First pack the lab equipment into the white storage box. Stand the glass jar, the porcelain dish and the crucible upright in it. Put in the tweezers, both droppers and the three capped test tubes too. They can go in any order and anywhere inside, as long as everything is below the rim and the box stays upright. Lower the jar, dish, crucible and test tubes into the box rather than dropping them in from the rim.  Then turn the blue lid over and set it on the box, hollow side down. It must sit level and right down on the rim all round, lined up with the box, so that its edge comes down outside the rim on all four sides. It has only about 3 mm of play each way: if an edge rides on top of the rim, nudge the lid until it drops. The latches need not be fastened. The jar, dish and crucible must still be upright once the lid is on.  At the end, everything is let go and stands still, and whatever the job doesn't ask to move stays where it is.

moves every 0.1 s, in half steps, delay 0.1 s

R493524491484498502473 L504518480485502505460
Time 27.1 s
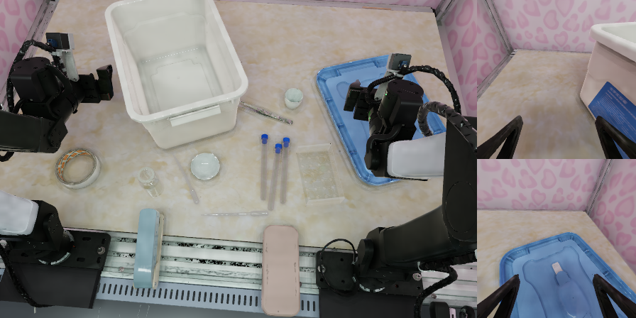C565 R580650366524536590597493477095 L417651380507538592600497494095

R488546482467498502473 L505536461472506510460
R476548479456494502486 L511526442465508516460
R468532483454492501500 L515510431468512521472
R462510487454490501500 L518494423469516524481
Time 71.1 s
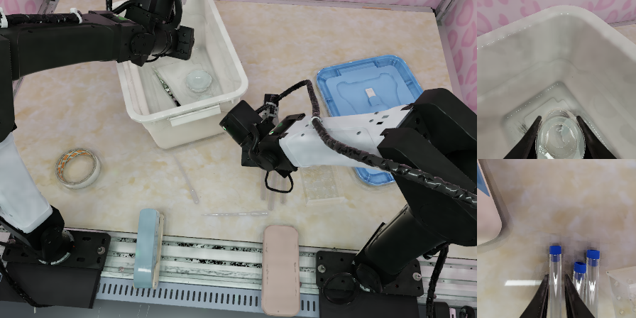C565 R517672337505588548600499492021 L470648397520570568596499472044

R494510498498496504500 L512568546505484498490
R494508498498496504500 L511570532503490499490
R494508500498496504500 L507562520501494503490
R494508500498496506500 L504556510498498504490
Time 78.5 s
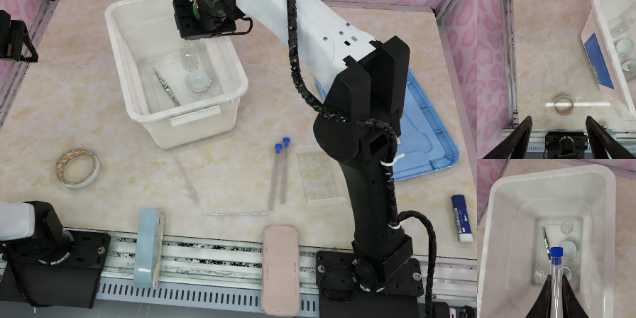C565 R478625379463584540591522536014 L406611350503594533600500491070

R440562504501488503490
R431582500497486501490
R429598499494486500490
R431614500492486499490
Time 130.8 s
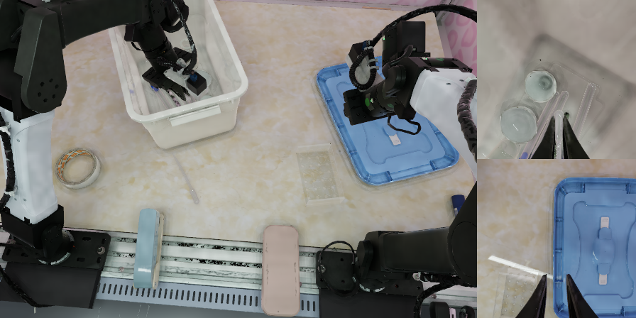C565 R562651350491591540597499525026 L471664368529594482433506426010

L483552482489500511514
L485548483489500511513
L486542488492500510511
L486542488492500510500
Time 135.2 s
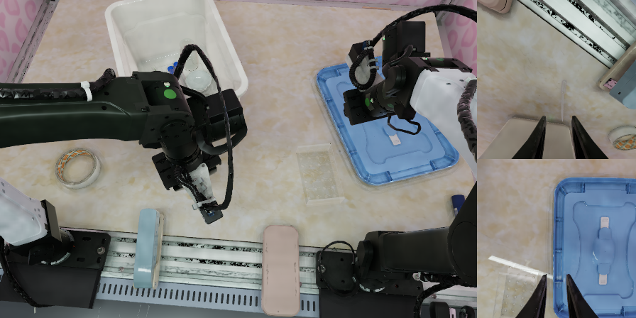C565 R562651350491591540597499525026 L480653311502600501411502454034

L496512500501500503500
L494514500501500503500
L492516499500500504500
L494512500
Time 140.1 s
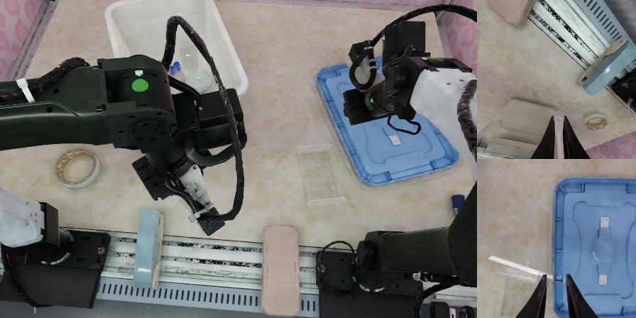C565 R562651350491591540597499525026 L479631303502600507418505444011

L494424562499494480490
L498442568498496480490
L497458566497500481490
L496466563496502483490
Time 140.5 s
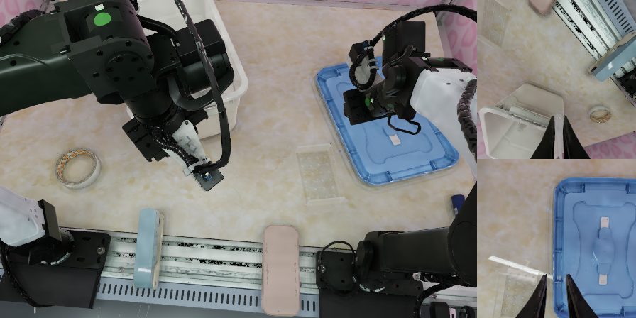C565 R562651350491591540597499525026 L478622316509599508423512437011

L496468563496502483490
L498468564497502481490
L497470559497502481490
L499472549498502484490
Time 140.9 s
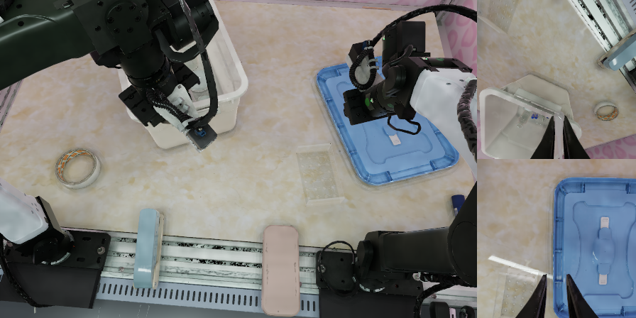C565 R562651350491591540597499525026 L475622327511599505426512434011

L503472540500504485490
L507472520502506486490
L505476515501504487490
L504476512502502490490
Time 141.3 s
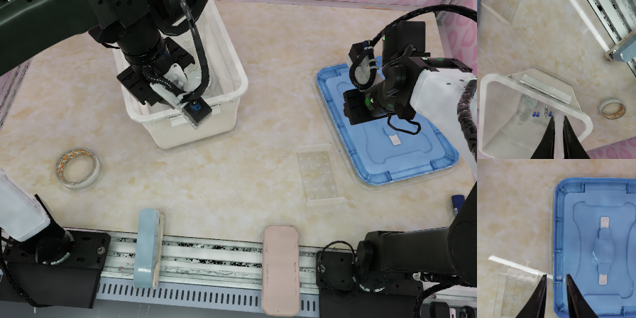C565 R562651350491591540597499525026 L474622335513599503427512433011

L505478515504498491490
L505478515504498491490
L504478512504498491490
L503476514504498491490
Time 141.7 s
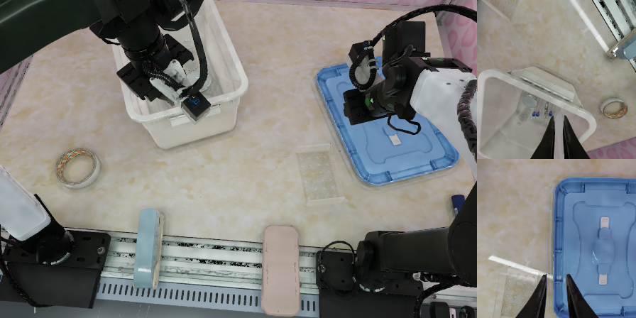C565 R562651350491591540597499525026 L473623337513599503428511432011

L504476517506498491490
L505476513506498491490
L506474507506500490490
L507472503506500490490
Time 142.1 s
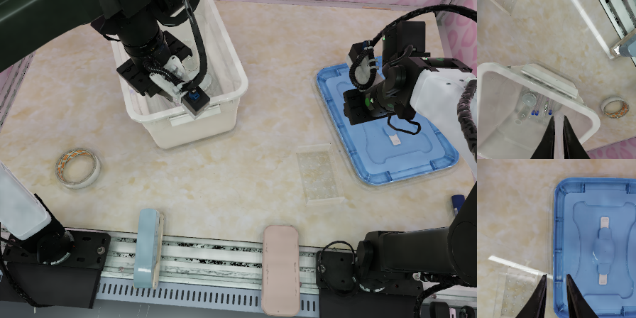C565 R562651350491591540597499525026 L472624340512599503429511431011

L506472500506500491490
L506472500506500491490
L507472499506500491490
L505474498504500491490
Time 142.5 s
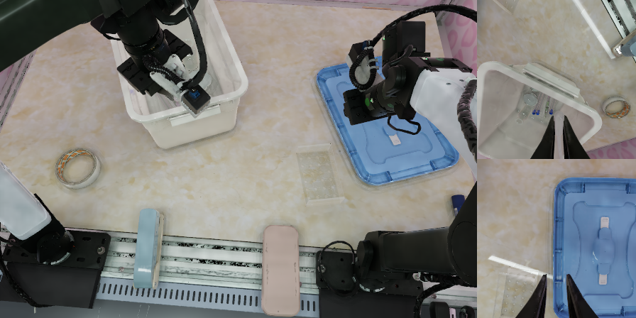C565 R562651350491591540597499525026 L473623340514599504429512431011

L502480496503500493490
L500484494
L500486496
L499488497
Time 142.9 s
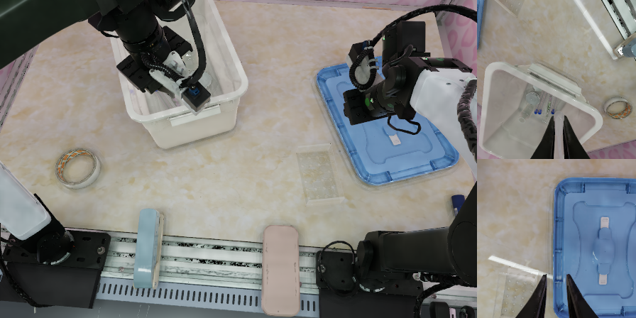C565 R562651350491591540597499525026 L473621340516599505429515431011

L501494498
hold
hold
hold
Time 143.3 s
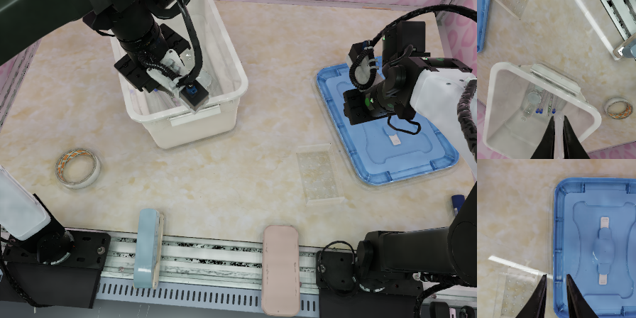C565 R562651350491591540597499525026 L473620340517598505429516431011

R498508514507500499500 L498508514496502500490
R496516531513502499500 L497514529494504500490
R493538534513502499500 L492528551491502501490
R491560529511500500500 L492546562486502503490
R492574520504500500500 L493562566483502504490
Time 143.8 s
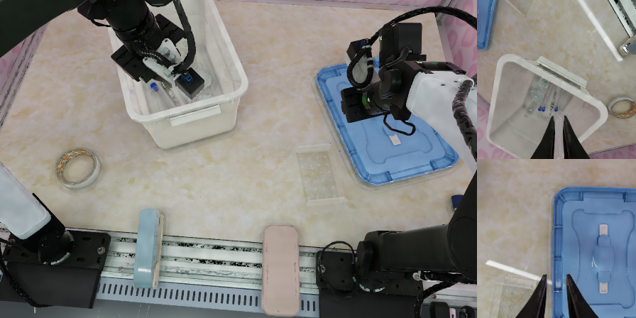C565 R561655353490589544597498525026 L472621347519598504431517430011

R493574517 L493566564483502504490
R493564512501500498500 L494566562485502500490
R494558504499500497500 L497566561487502501490
R497544501498502499500 L498570562487502499490
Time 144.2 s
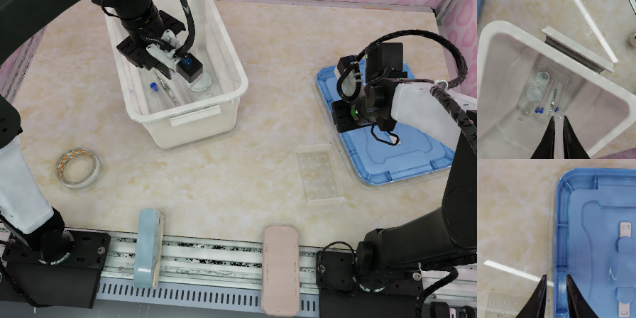C565 R560666355489590543597499526026 L469629357518598498432511428011

R499540493496502498500 L499574560487502499490
R500528489 L499580556489500500490
R500522489494502498500 L500582554491500501490
R500516489 L502588548493502501490
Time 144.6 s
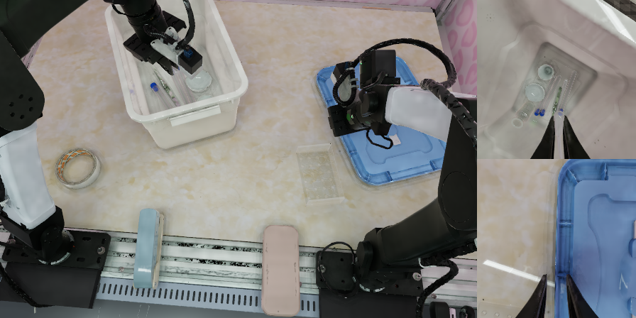C565 R560669354489590542597500525026 L468637365518598494433508426011

R499516491 L506592543
R501514492 L504598532495502502490
R501512492 L502602520494500504490
R501512492 L496604505491500505490
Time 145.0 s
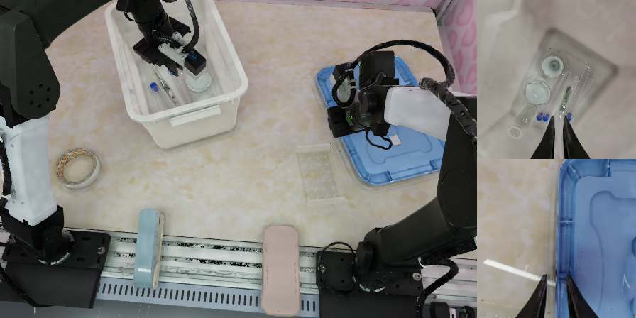C565 R559670354490591541597500525026 L469649372519598495433509426011

R501512492 L493602495489500506490
R501514492 L491588490489500506490
R501512492 L490574487487500505490
R500508496498500499474 L489560485486500507490
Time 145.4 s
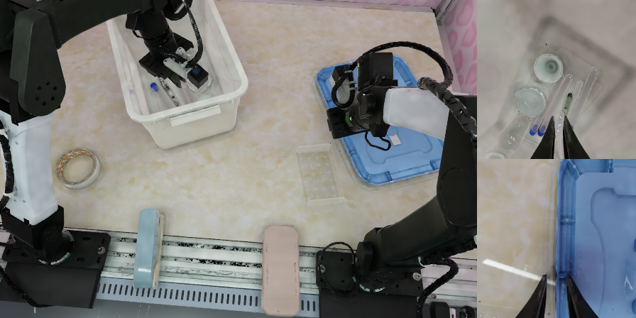C565 R560671354490591541597499525026 L469658372518598493433507426011

R500506496498500499474 L487554479486500507490
R499506493497500501491 L488548478486500507514
R500506494 L487542479486500507512
R500506494 L490536483489500506510
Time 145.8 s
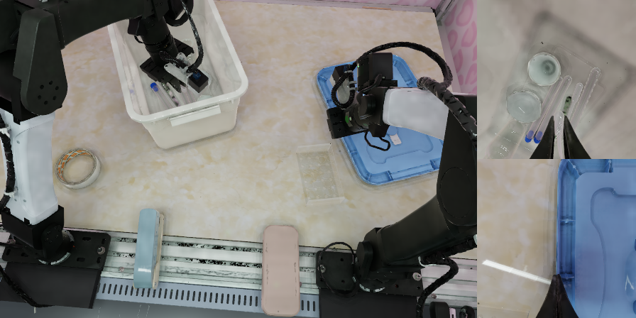C565 R560671354491591541597499524001 L468661372517598492433505426017

R500506494 L491534485489500506500
R500506494 L491534485489500506500
R500506494 L489534485489500506500
R499498497500498500500 L493522486492500503500
